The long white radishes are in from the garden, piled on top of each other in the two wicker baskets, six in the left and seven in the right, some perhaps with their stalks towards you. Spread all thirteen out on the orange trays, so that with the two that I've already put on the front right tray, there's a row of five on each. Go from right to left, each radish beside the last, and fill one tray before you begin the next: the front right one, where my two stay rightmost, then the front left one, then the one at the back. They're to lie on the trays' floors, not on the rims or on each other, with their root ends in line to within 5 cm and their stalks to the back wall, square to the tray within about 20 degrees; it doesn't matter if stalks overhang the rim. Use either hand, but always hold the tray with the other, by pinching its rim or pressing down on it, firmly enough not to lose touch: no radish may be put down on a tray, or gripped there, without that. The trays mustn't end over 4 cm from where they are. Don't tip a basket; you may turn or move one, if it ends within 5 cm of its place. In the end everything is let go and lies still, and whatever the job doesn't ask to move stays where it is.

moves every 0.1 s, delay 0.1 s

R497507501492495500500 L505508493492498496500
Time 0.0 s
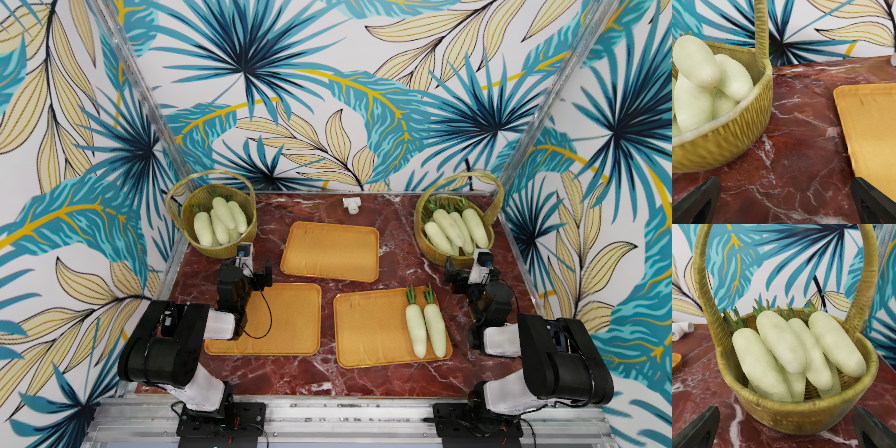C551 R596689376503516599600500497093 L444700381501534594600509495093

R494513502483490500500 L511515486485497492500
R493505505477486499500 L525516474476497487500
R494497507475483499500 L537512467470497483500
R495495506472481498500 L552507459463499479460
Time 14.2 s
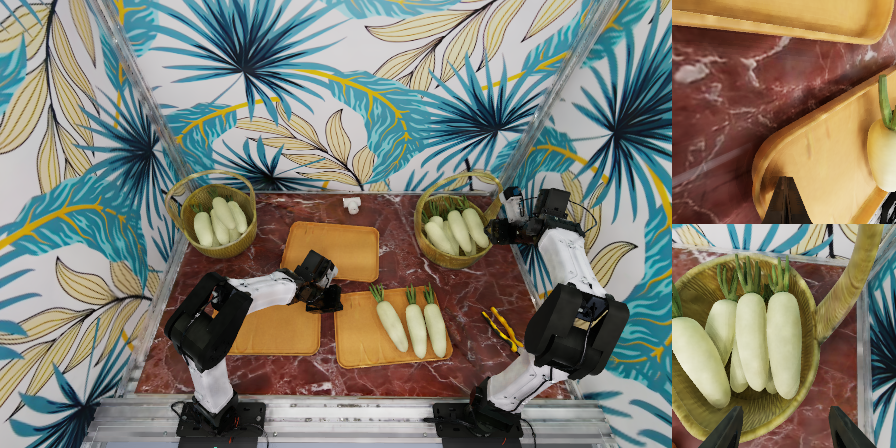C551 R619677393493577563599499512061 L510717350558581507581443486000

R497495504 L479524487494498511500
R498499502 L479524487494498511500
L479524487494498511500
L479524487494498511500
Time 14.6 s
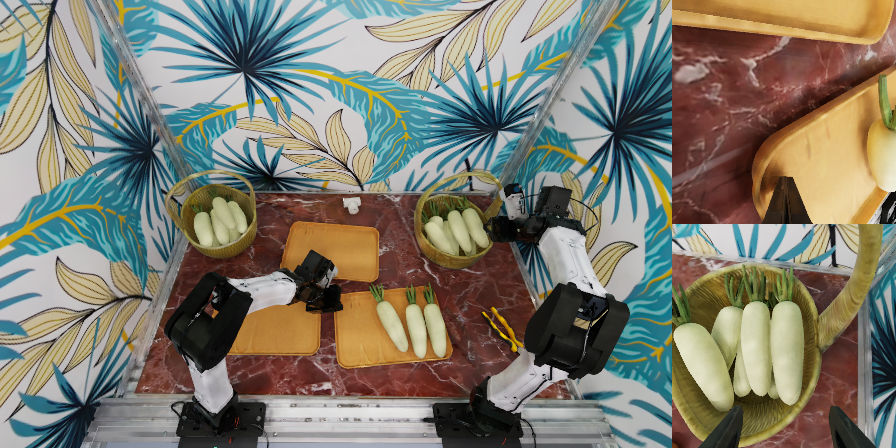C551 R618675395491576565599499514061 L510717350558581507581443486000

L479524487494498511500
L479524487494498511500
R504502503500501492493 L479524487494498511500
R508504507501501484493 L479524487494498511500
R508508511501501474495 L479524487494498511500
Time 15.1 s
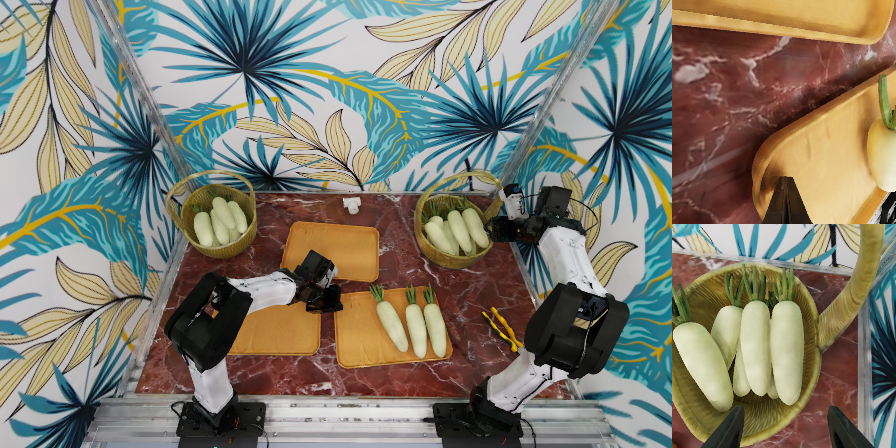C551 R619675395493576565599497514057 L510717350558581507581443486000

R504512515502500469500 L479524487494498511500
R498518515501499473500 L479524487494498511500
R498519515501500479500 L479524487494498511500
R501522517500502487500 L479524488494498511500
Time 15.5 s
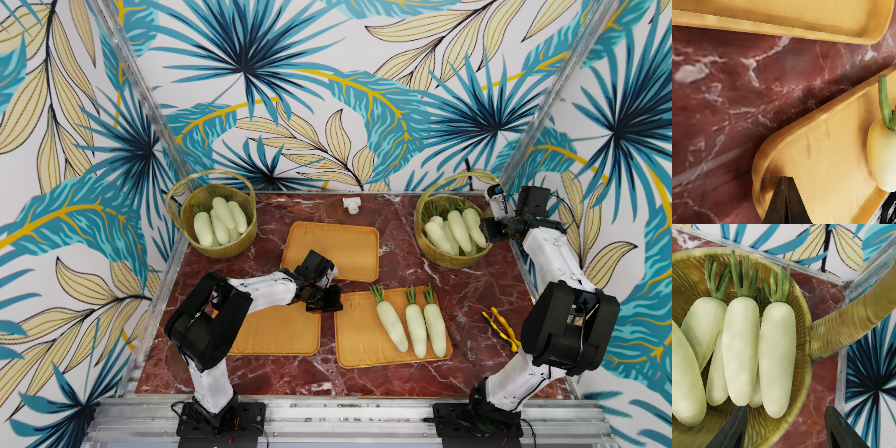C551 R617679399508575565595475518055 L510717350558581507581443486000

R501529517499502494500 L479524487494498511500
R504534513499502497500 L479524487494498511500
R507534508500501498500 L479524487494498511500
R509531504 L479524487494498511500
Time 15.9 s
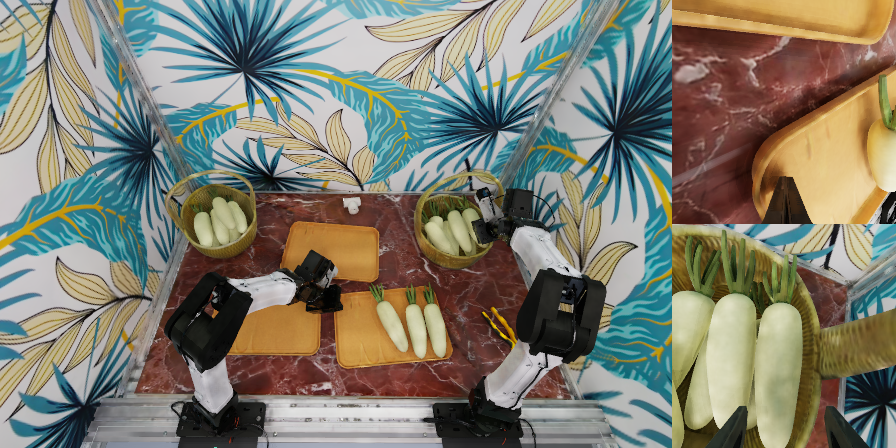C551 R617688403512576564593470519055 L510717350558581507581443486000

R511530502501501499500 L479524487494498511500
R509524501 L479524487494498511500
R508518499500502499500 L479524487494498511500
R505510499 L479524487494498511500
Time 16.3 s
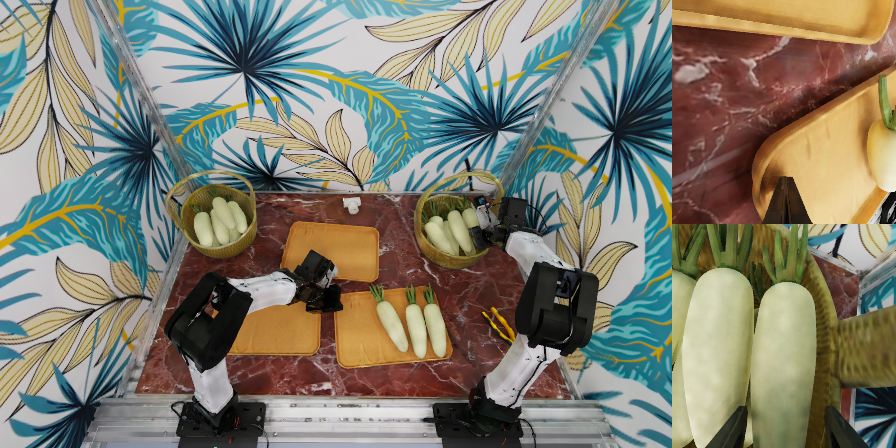C551 R618696404512577563593470520055 L510717350558581507581443486000

R503508498 L479524487494498511500
R503508497 L479524487494498511500
R503507497 L479524487494498511500
R503507497 L479524487494498511500
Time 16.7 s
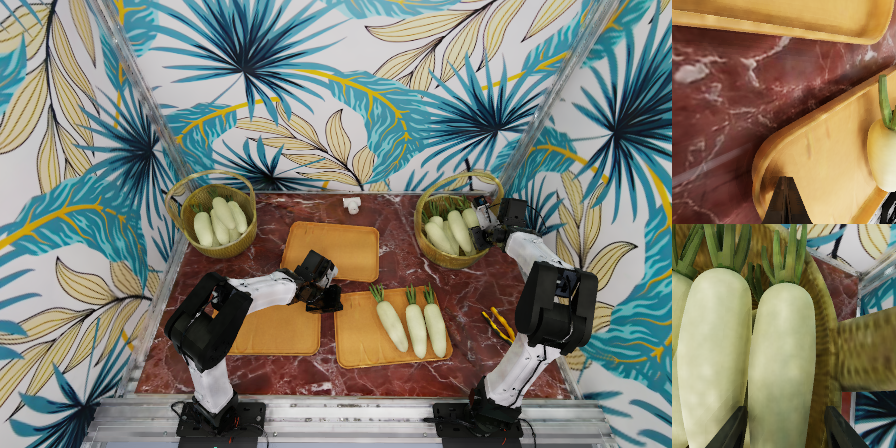C551 R618696405512576564593469520055 L510717350558581507581443486000

R503507496 L479524487494498511500
R503507496 L479524487494498511500
R502507496 L479524487494498511500
R502506495 L479524487494498511500
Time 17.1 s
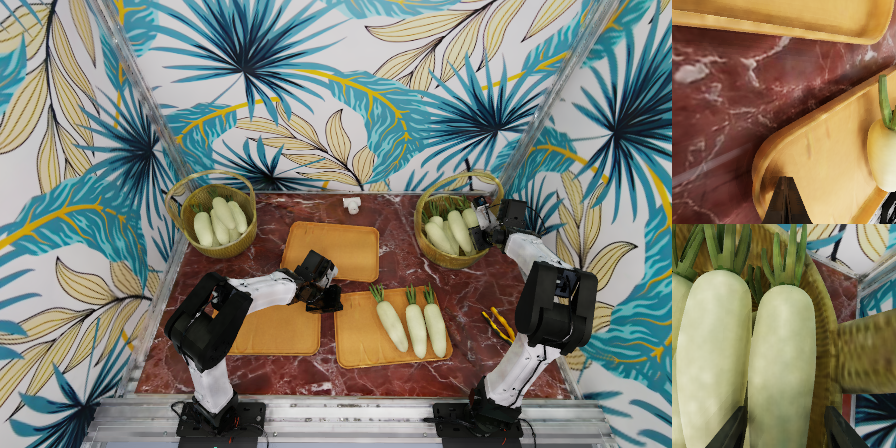C551 R618696405512575565593469519055 L510717350558581507581443486000

R502506495497502500500 L479524487494498511500
R502506495497502500500 L479524487494498511500
R502506495497502500500 L479524487494498511500
R502506495497502500500 L479524487494498511500
R502506495497502500500 L479524487494498511500
R502506495497501500500 L479524487494498511500
R502506495497501500500 L479524488494498511500
R502505495497501500500 L479524488494498511500
R502505495497501500500 L479524487494498511500
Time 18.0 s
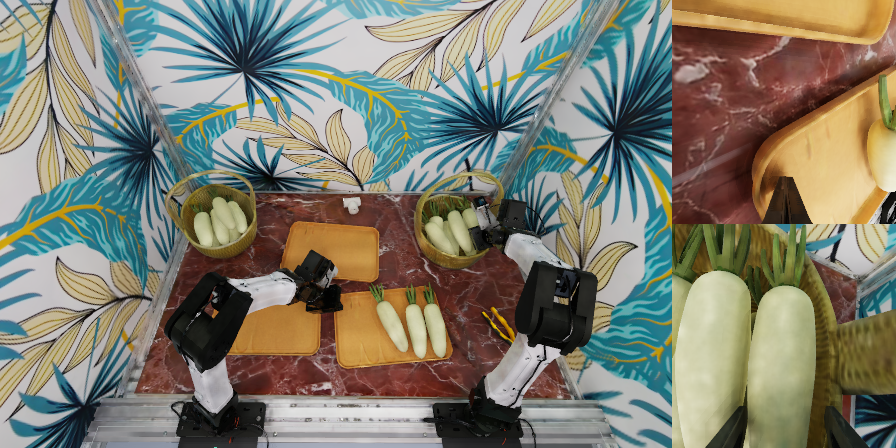C551 R618697405512575565593468519055 L510717350558581507581443486000

R501505495 L480524487494498511500
R501505496 L480524487494498511500
R500504496 L479524488494498511500
R500504497 L479524488494497511500
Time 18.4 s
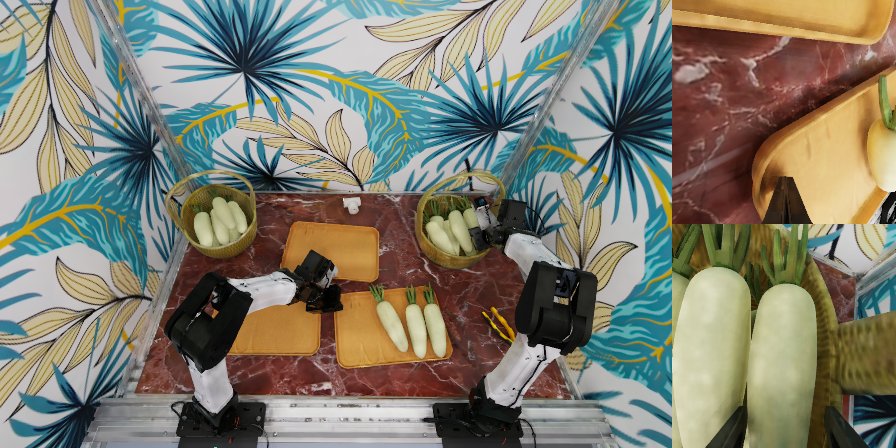C551 R619697405513575565593468519055 L510717350558581507581443486000

R500504497498500501474 L479524488494498511500
R500504497498500501474 L479524487494498511500
R500501500500500501485 L479524488494498511500
R500499502501500500488 L479524487494498511500
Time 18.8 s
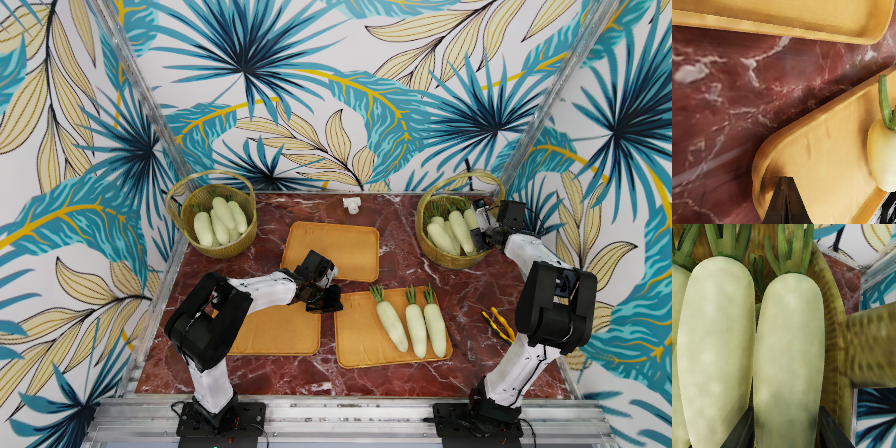C551 R619698404513577563593469519042 L510717350558581507581443486000

R500499502501500500488 L479524487494498511500
R500499502501500500488 L479524487494498511500
R499487505506497501490 L479524487494498511500
R497475508511495501490 L479524487494498511500
R496463507515495503490 L479524487494498511500
R495450507518495504490 L479524487494498511500
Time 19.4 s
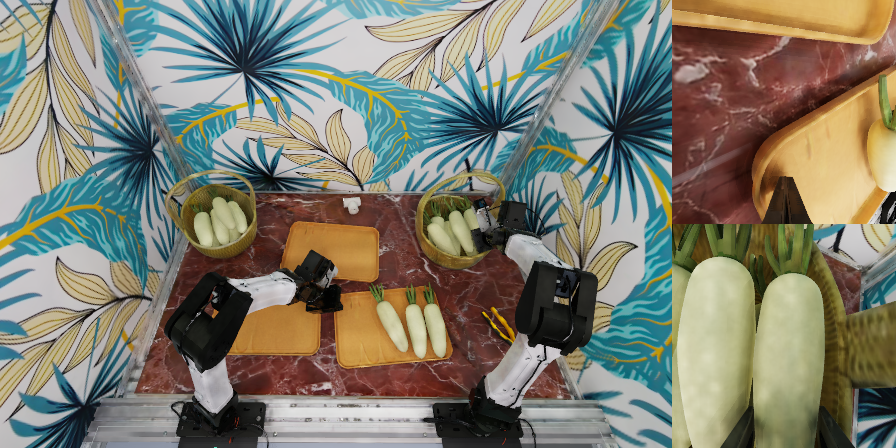C551 R619698403512576564593470519042 L510717350558581507581443486000

R490444501517499504490 L479524487494498511500
R485439498517502504490 L479524487494498511500
R473439486516505505490 L479524487494498511500
R465442476514507505490 L479524487494498511500
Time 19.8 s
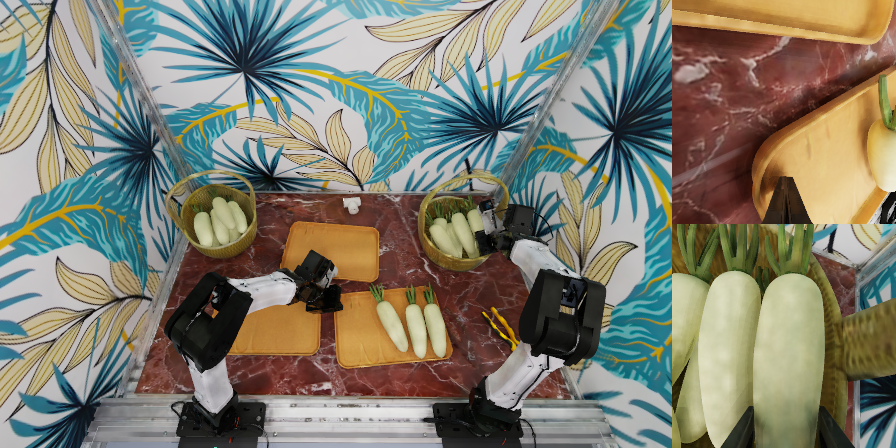C551 R619694399510575565596474514042 L510717350558581507581443486000

R457447464513507505490 L479524487494498511500
R453452458512507506490 L479524488494498511500
R451460454512508507490 L479524487494498511500
R450466452511508507490 L479524487494498511500
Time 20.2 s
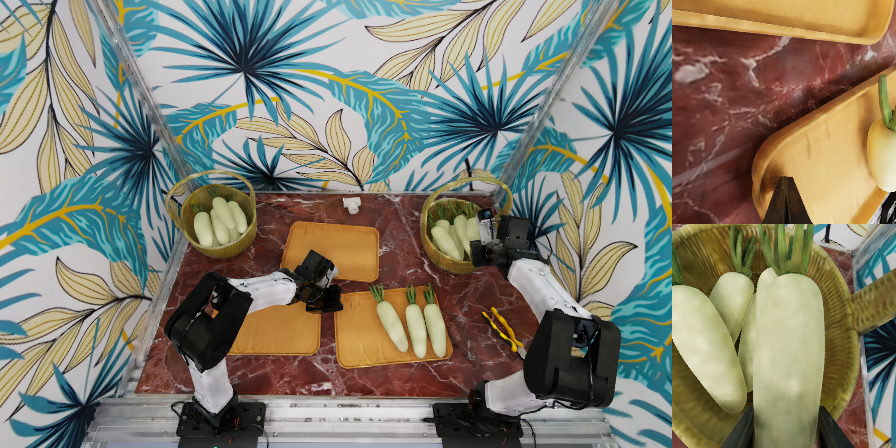C551 R608687382514575565597478504042 L510717350558581507581443486000

R447472453512508507490 L480524487494498511500
R446475455512509508490 L479524487494498511500
R444479457513509509490 L479524487494498511500
R443481458514510510490 L479524488494497511500
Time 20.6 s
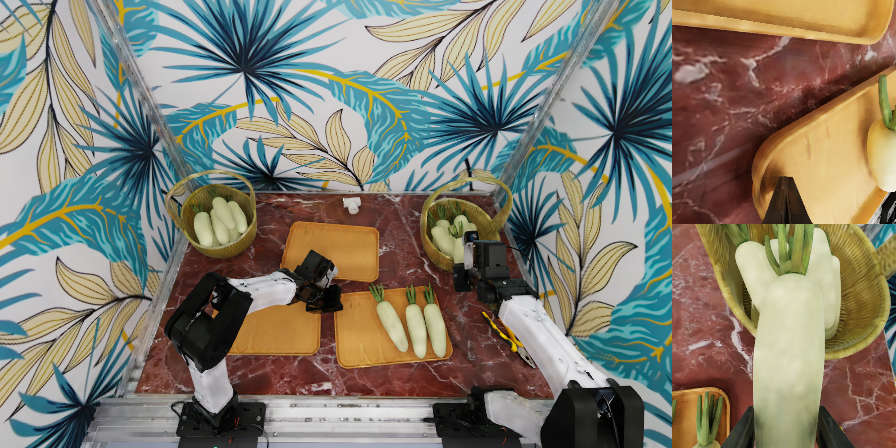C551 R591687363516576564598482498042 L510717350558581507581443486000

R440485461514510511490 L479524487494498511500
R439487465515509513490 L479524487494498511500
R435492469514508515490 L479524488494498511500
R431496470513507517490 L479524487494498511500
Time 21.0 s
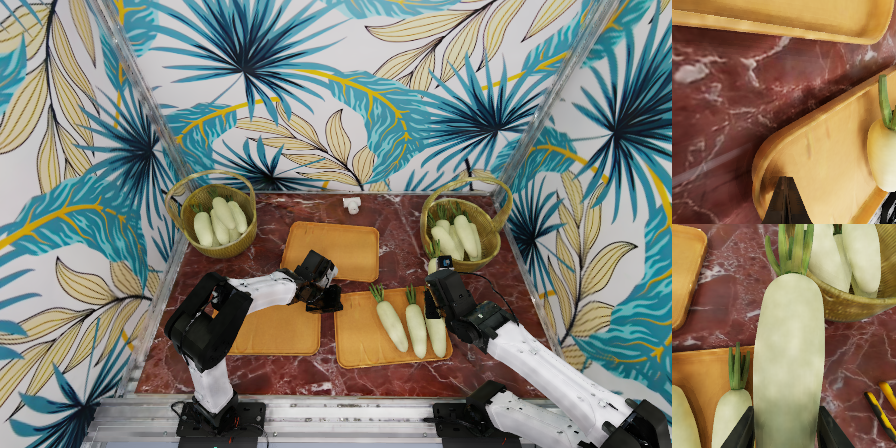C551 R570689347514574566599485497042 L510717350558581507581443486000

R425501471510504518490 L479524487494498511500
R421505471508502518490 L479524487494498511500
R421503473507500518490 L479524487494498511500
R418499474506498519490 L479524487494498511500
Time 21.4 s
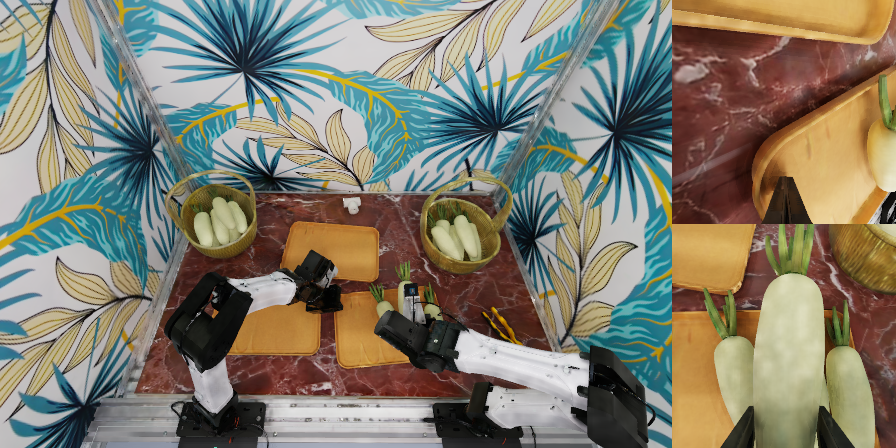C551 R550698334510574567599486501042 L510717350558581507581443486000

R426495480505497519490 L479524487494498511500
R433494483504496517490 L479524487494498511500
R449497491504496516490 L479524488494498511500
R458501495504496514490 L479524487494498511500
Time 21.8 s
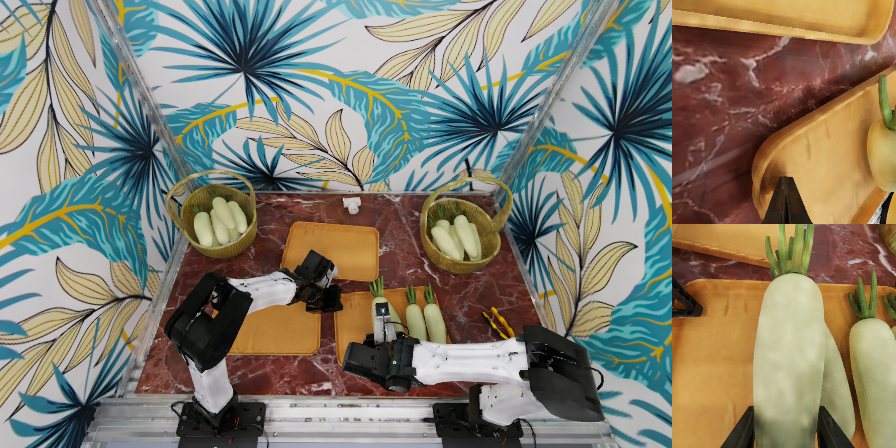C551 R534704327506574567599487505042 L510717350558581507581443486000

R469499498504496513490 L479524487494498511500
R477498499503496510490 L479524487494498511500
R480493498503497510490 L479524487494498511500
R479489499503497510490 L479524487494498511500
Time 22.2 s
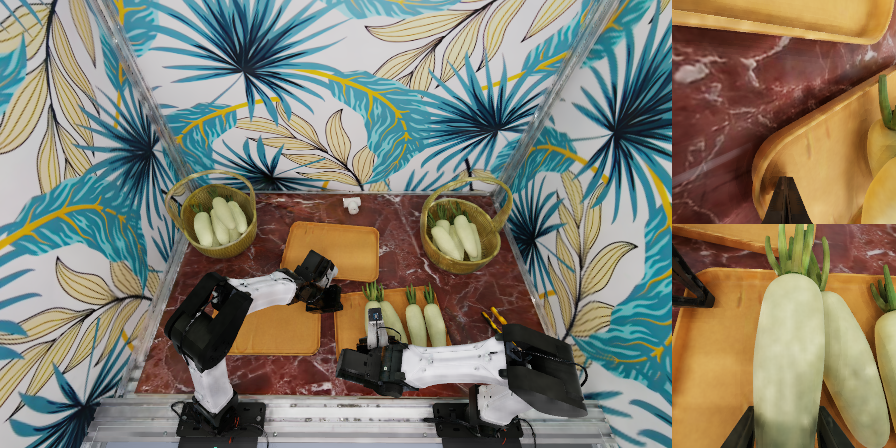C551 R531708326504573568599489506042 L510717350558581507581443486000

R479488499503497510490 L479524487494498511500
R479487499503497510490 L479524487494498511500
R480488499503497509490 L479524487494498511500
R480488499503497509490 L479524487494498511500
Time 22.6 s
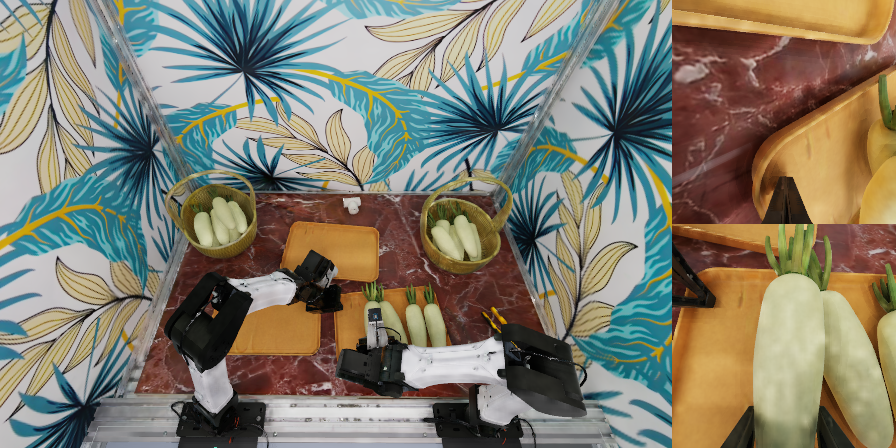C551 R530708326503573568599490506042 L510717350558581507581443486000

R482488499502497508490 L479524487494498511500
R486489500502498507490 L479524487494498511500
R490490501501499505490 L479524487494498511500
R493492501501499504490 L479524487494498511500
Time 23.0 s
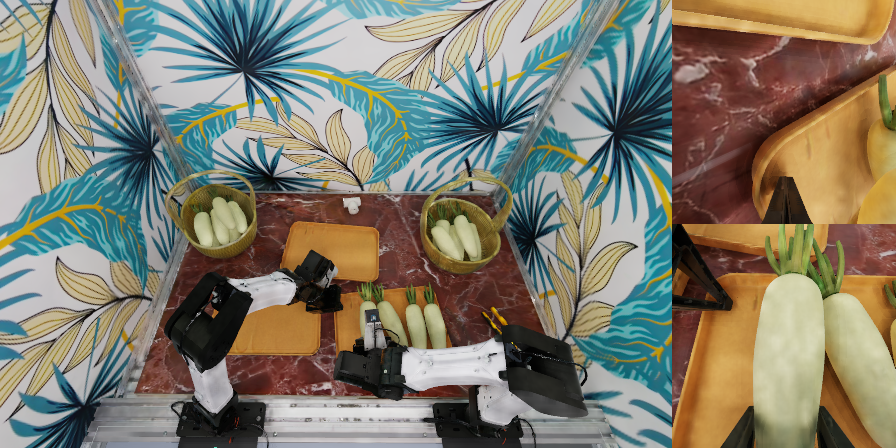C551 R527707325498572569600495508042 L510717350558581507581443486000

R495494501 L479524487494498511500
R497497500 L479524487494498511500
R499498500 L479524487494498511500
L479524487494498511500
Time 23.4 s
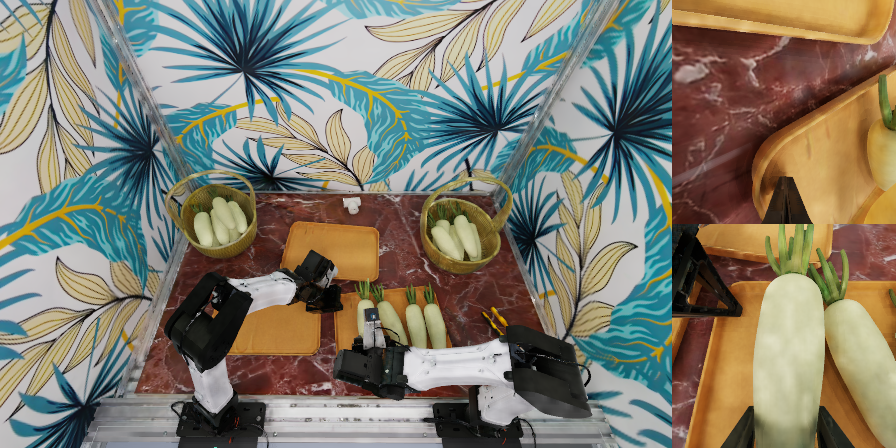C551 R526705326496572570600498508042 L510717350558581507581443486000

L479524487494498511500
L479524487494498511500
L479524487494498511500
R499506497493498498490 L479524487494498511500
R499511494487495497490 L479524487494498511500
R499516494483495497490 L479524488494498511500
R501520495481496497490 L479524487494498511500
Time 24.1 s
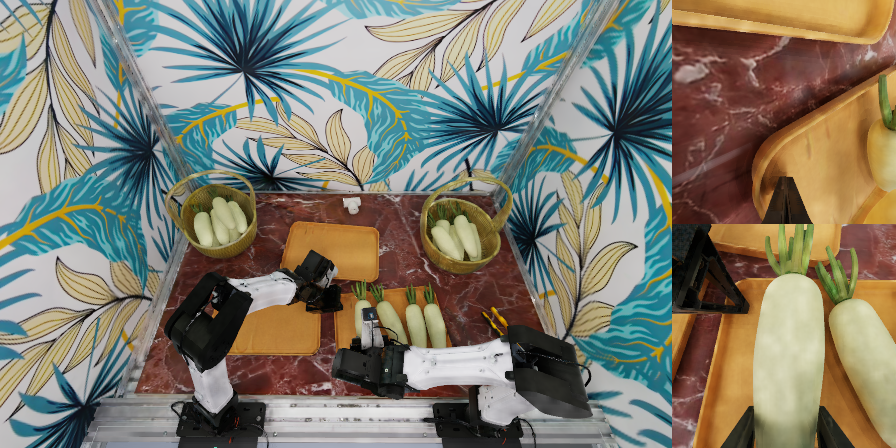C551 R524705325494574567599498511042 L510717350558581507581443486000

R504522498486498498490 L479524487494498511500
R506523499492499499490 L479524487494498511500
R512521498495499498490 L479524487494498511500
R519520498496499497490 L479524487494498511500
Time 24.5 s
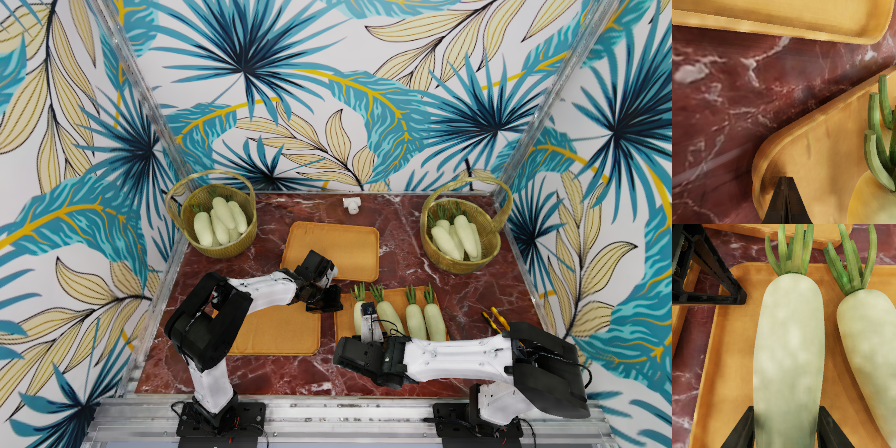C551 R525708326493580560599499513042 L510717350558581507581443486000

R521517498496500497490 L479524487494498511500
R519512499496500499490 L479524487494498511500
R512511498496501500490 L479524487494498511500
R509514498496501500490 L479524487494498511500
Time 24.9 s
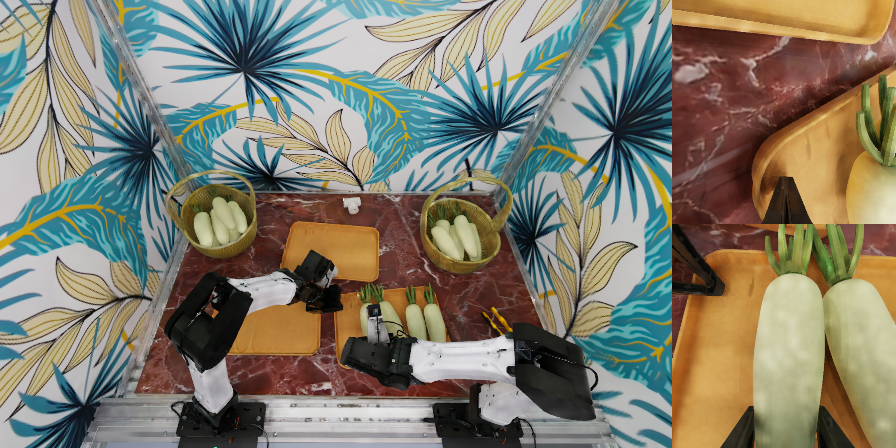C551 R529710326495580560599497513042 L510717350558581507581443486000

R507514497496501500514 L479524487494498511500
R507514496496501499509 L479524487494498511500
R507513496496501499506 L479524487494498511500
R507513496496500499500 L479524487494498511500
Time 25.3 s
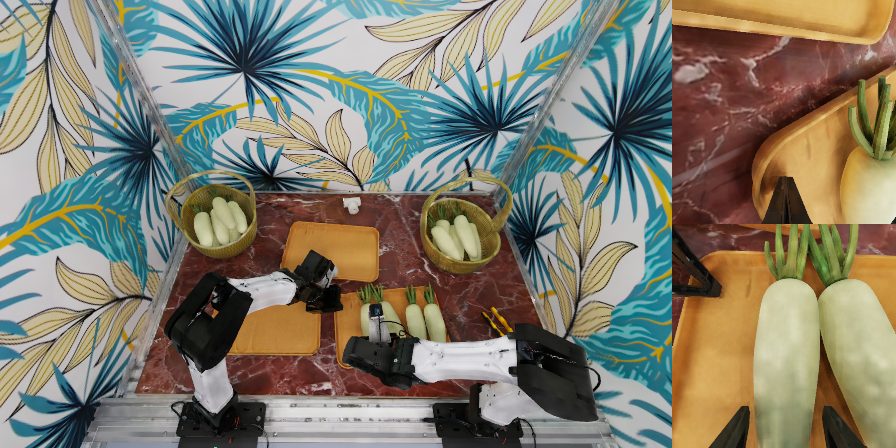C551 R530711327494580560599498513051 L510717350558581507581443486000

R507513496496500499500 L479524487494498511500
R507513496496500498500 L479524487494498511500
R506510497496500498500 L479524487494498511500
R507495495497501497500 L479524487494498511500
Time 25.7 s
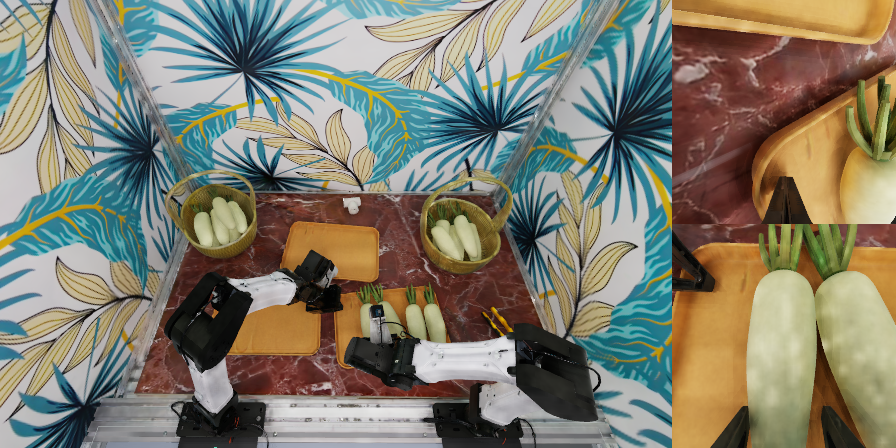C551 R531712326494581559599498512051 L510717350558581507581443486000

R510483493497502495500 L479524487494498511500
R510465491498501495500 L479524487494498511500
R505449492 L479524487494498511500
R505449495500497499500 L479524487494498511500
